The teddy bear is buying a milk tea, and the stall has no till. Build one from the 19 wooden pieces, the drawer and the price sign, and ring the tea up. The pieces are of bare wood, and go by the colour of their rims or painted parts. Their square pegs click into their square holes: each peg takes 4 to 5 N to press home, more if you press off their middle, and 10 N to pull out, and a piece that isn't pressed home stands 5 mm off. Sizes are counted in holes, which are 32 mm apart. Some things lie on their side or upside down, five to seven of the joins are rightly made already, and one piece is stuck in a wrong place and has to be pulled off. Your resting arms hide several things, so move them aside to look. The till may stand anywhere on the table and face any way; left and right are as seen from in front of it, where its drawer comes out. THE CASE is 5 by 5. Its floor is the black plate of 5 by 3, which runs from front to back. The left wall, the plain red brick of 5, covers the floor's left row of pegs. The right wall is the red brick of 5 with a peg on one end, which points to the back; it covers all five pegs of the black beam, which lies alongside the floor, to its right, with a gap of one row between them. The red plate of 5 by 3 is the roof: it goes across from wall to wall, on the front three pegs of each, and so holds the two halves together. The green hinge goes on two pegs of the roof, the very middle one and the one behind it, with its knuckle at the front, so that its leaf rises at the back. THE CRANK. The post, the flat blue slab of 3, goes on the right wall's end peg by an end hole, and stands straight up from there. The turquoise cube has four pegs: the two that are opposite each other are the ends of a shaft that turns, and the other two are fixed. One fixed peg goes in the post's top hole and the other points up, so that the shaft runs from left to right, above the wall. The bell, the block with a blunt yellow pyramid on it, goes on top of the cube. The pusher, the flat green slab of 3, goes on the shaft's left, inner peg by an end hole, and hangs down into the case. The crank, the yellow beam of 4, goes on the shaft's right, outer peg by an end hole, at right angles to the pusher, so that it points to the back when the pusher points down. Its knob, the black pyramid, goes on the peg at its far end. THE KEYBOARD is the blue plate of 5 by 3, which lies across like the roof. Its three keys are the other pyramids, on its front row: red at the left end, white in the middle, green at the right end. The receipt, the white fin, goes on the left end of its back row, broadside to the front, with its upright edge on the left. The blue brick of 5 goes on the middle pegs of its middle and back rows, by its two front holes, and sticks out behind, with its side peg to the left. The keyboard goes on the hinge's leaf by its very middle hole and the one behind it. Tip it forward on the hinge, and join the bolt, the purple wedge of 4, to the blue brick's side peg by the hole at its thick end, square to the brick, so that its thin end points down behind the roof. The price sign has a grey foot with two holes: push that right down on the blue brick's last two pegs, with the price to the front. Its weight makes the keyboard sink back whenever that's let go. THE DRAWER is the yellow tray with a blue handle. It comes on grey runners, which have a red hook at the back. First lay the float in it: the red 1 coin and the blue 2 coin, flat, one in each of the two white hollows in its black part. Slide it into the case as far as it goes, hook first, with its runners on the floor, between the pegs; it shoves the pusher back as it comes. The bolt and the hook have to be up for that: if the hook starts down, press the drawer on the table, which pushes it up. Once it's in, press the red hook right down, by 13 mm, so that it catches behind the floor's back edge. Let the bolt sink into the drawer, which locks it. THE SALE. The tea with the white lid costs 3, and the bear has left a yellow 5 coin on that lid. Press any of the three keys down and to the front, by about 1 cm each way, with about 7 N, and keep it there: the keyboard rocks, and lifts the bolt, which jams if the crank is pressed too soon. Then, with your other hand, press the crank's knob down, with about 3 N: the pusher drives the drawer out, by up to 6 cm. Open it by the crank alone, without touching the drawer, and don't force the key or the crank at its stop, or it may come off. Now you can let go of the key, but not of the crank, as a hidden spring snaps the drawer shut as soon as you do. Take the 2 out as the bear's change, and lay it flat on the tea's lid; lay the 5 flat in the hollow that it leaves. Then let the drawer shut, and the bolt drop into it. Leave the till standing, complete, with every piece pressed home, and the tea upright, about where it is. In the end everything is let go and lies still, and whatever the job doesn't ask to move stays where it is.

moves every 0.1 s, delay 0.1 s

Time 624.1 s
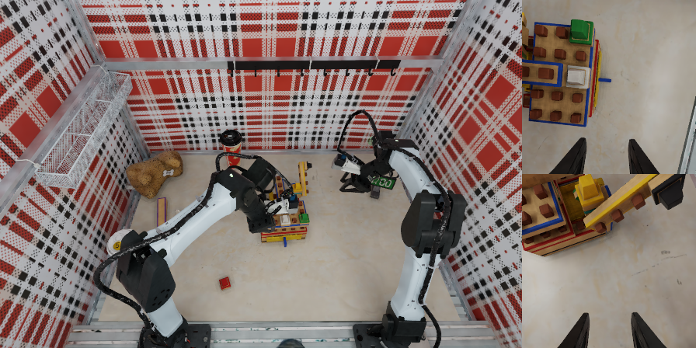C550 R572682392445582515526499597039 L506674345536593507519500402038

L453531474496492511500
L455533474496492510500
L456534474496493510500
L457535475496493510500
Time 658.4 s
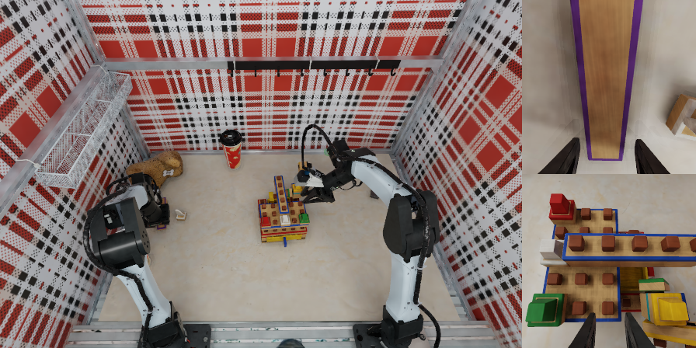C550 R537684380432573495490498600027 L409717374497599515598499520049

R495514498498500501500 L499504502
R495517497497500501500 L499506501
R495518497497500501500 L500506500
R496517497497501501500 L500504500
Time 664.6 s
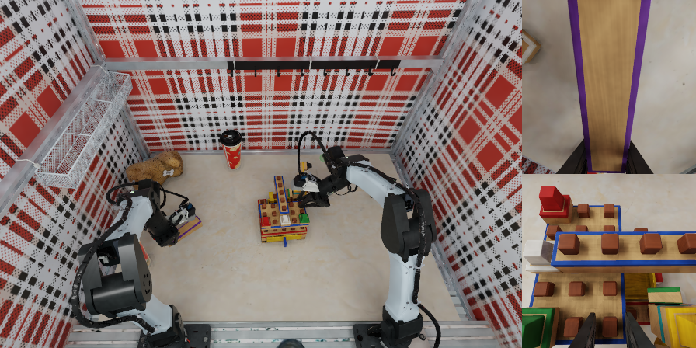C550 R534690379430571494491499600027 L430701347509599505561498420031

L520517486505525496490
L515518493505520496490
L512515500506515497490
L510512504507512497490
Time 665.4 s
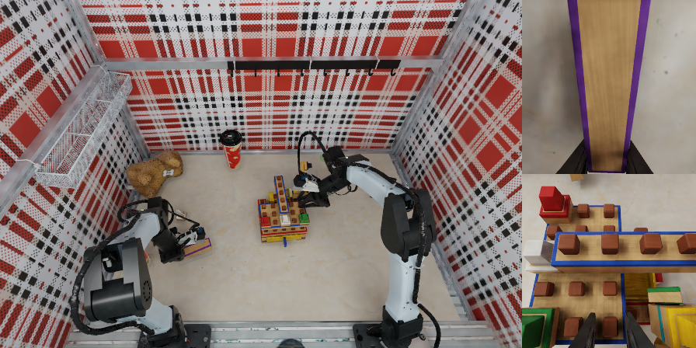C550 R534690379430571494491499600027 L434712341511599504537500407031

L508506502502502496490
L508506502502502496490
L508507502501502496490
L508504502501501497490
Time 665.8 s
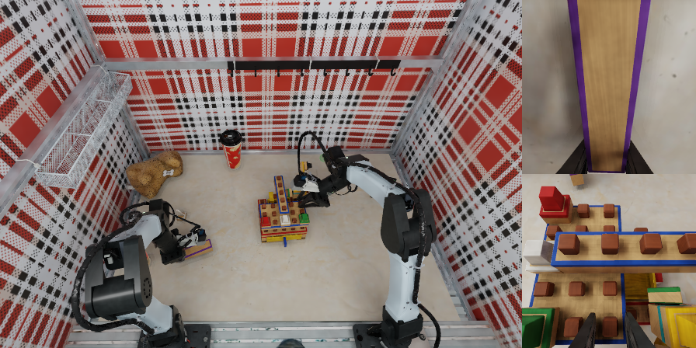C550 R534690379430571494491499600027 L434715341512599504537500407031

L508501502502501497490
L508499502502501497490
L507498501501501497490
L507496501501501497490
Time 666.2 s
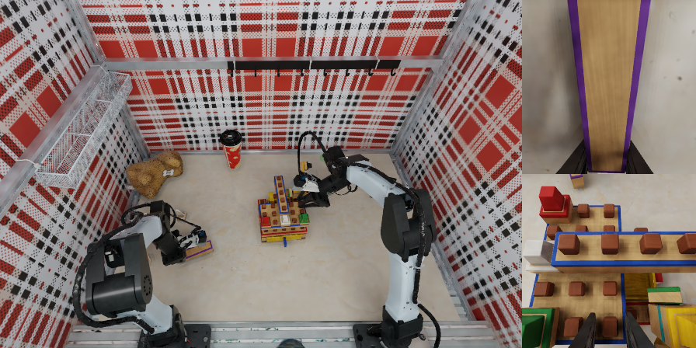C550 R534690379430571494491499600027 L434717341512599505536500407031

L507496501501501496490
L507496501501501496490
L508496501501501497490
L508496501501501497490
L508496501501501497490
L507496501501501497490
L507496501501501497490
L507496501501501497490
L507496501501501497490
L507496501501501497490
L507496501501500497490
L505497501
L503497500
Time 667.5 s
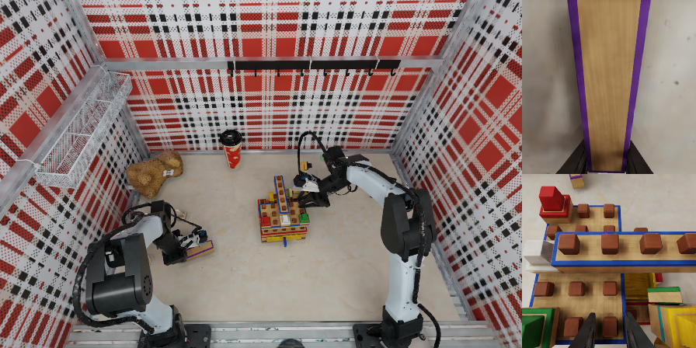C550 R534690379430571494491499600027 L435716342514599505535500407031

L502497500
L501497500
L501497500
L501497500
L501497500
L501497500
L501497500
L501497500
L501498500
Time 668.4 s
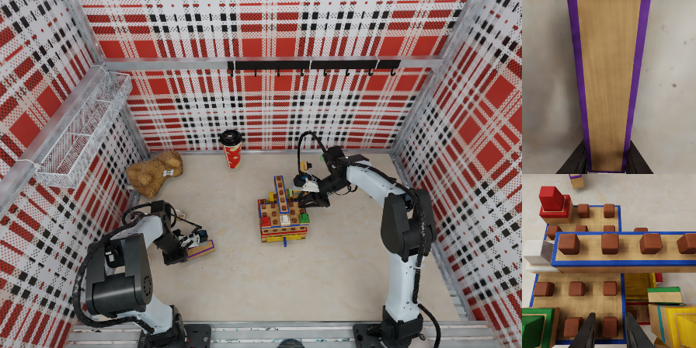C550 R534690379430571494491499600027 L436716342514599506536500407031

hold
hold
hold
R500500500500500500473 L500502499
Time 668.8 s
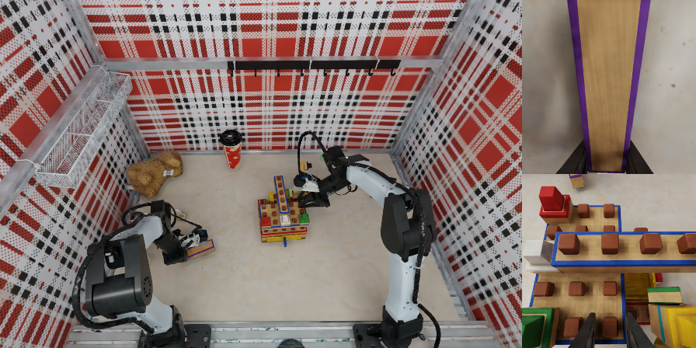C550 R534690379430571494491499600027 L436716342514599506536500407031

R500500500500500500473 L500504499
R500500500500500500488 L500506500
R500500500500500500488 L500508499
R500500500500500500488 L501509500
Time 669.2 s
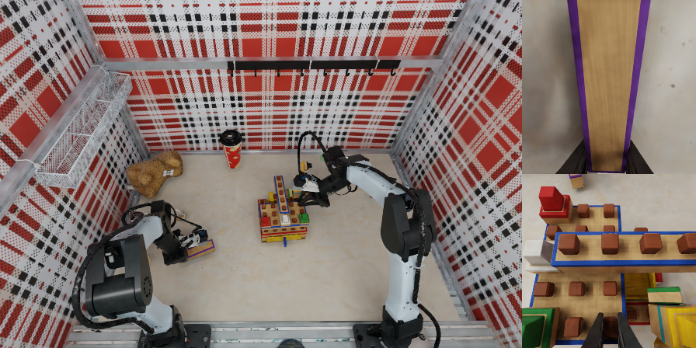C550 R534690379430571494491499600013 L436716342514599506536500407031

L501509500
L500508501
L500509501499501500490
L500508500
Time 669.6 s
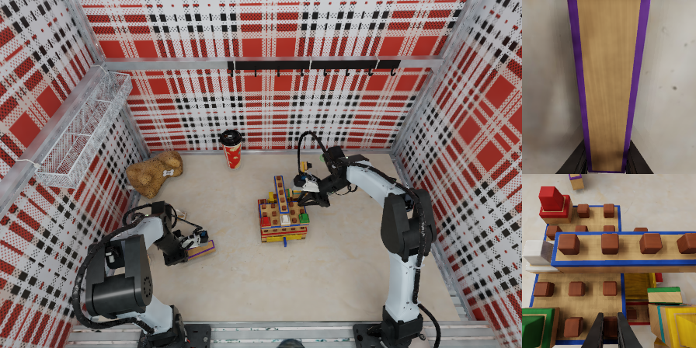C550 R534690379430571494491499600013 L436717342514599506536501407031

L500508499
L500506500
L500506500
L500506500
L500506500
L500506500
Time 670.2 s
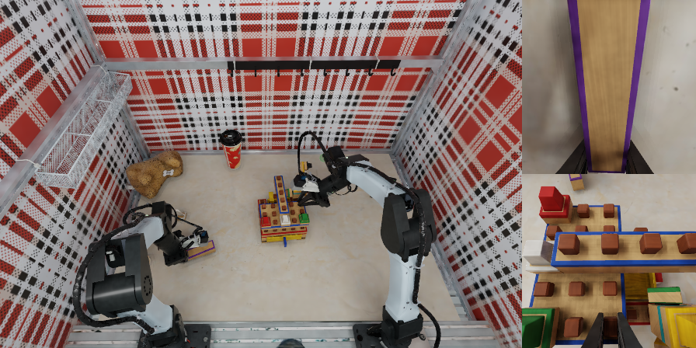C550 R534690379430571494491499600013 L436717342514599506536500407031

L500505500
L500504500
L500502499
L499502499
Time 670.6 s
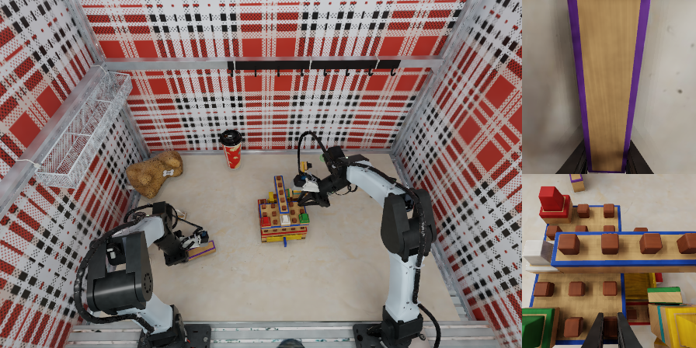C550 R534690379430571494491499600013 L436718342515599505536500407031

L499502499
L499502498
L499502498
L499502499
L499502498
L499502498
L499502498
L499502498
L499502498
L499502498
L499501498
L499501498
L499501498
L499501498
R501499500501500500490 L499501499500500500524
R501498499502500501490 L500500500500500500524
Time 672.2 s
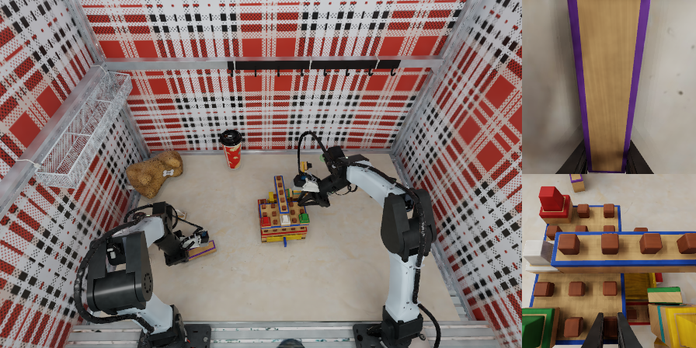C550 R534690379430571494491499600013 L436719342515599506535500406037

R500497498506500501490 L500499501500500500517
R499496496509499501490 L499500503
R500494496514499501490 L502497505501500503500
R500493497517499501490 L505495506500500505500
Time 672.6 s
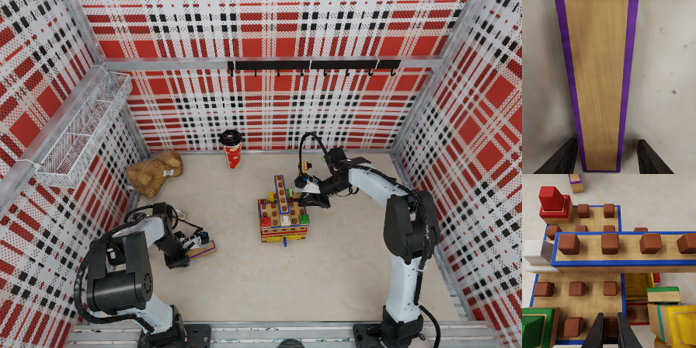C550 R535690379428570498491494599013 L437719341516599504535499406053

R500492496520500501490 L511492509498500509500
R499491495522500500490 L514490510497498512500
R499491495522500500490 L515488512496496516500
R499492495522500500490 L514487512496495518500
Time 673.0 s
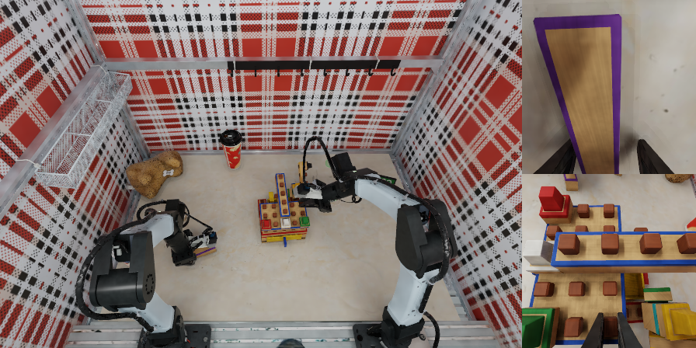C550 R535688377427567513492473596013 L443718343506600501530499405053

R499493495521500501490 L515488511494494520500
R499493495520500501490 L514489510494493522500
R499494496518500500490 L514491509494492523500
R499495496515500500490 L512492507495492522500
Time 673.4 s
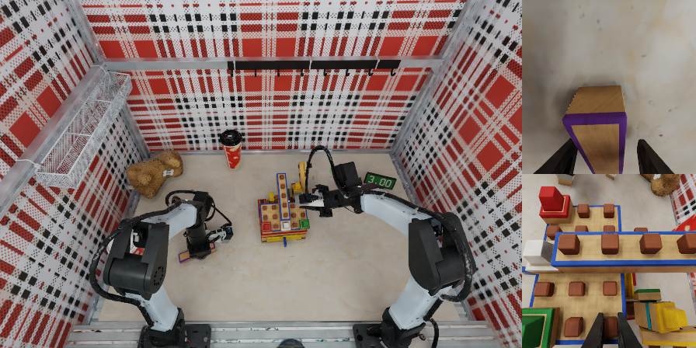C550 R535687375426562524493456590013 L451716347491599496529499404053

R499496497510499499490 L504493503496493517500
R499497498508499499490 L501493503497493516500
R499497498506499499490 L501492502497494515500
R499497498506500499490 L503493505498495514500
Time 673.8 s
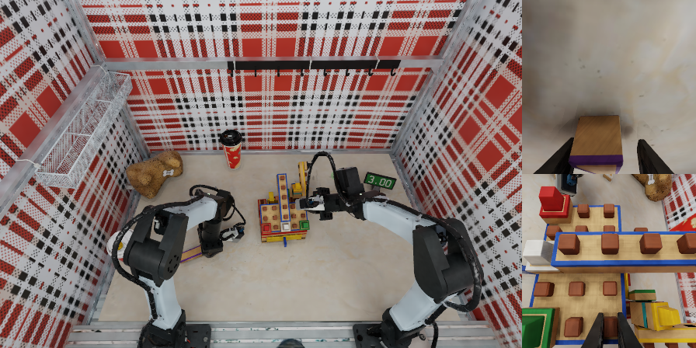C550 R535686374425560529493449586013 L456717348476597490532498405053

R499497499505500499490 L504494504498497512500
R499497499504500499490 L502494503499497511500
R499498499503499499490 L500493503499497510500
R499498499503499499490 L500493503499497509500
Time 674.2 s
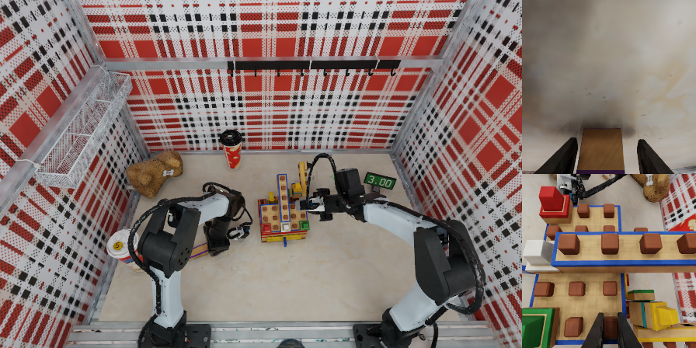C550 R535686374425559531493447585013 L459718349467593487533498406053

R499497499503499499490 L500494503500498507500
R499497499503499499490 L500495503500498505500
R499498499503499499490 L499494502500498504500
R499497499503499499490 L498494503501498504500
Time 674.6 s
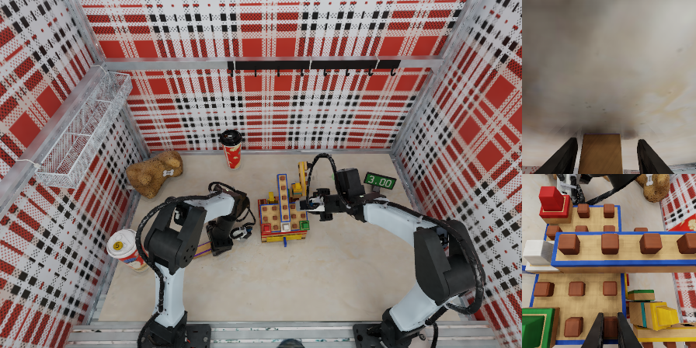C550 R535686374425559531493447585013 L460718350464592485534498406053

R499498499503499499490 L498493502501499504500
R499497499503499499490 L497493502501499503500
R499498499503500499490 L497493502500499503500
R499498499503499499490 L496493502500499503500
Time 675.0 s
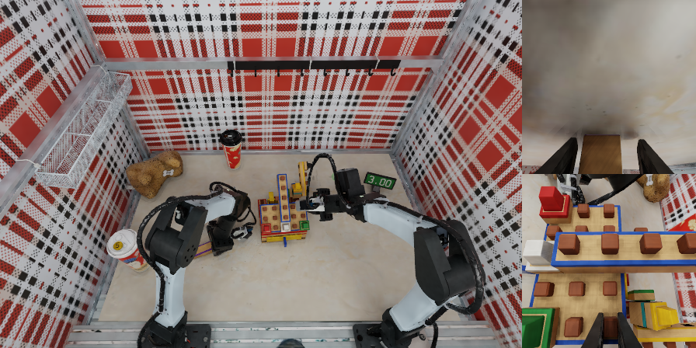C550 R535686374425559531493447585013 L460718350464592485534498406053

R499498499503499499490 L496493502501499503500
R499498499503499499490 L497494502501499503500
R499497499503499499490 L497494503501499503500
R499498499503500499490 L497494502501499503500
R499498499503500499490 L497494502501499503500
R499498499 L497494502501499503500
R499498500 L497494502501499503500
R499498500 L497494503501499503500
